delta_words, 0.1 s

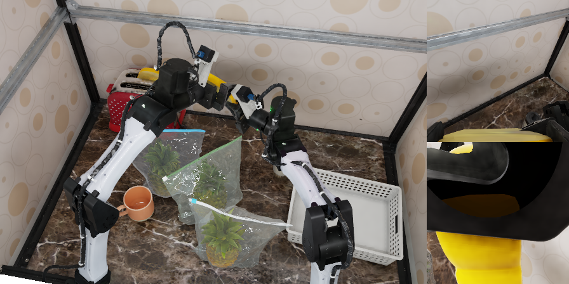R 45 797 776, -77 4 64, 60 -29 74, 12. L 16 715 774, 62 28 73, 76 1 -65, 93. Camera 1168, 0 79 62, 100 -1 0

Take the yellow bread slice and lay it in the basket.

R right 4 up 1 away 2 cw 1 close 5 L left 15 up 17 near 18 tipaway 0 open 1
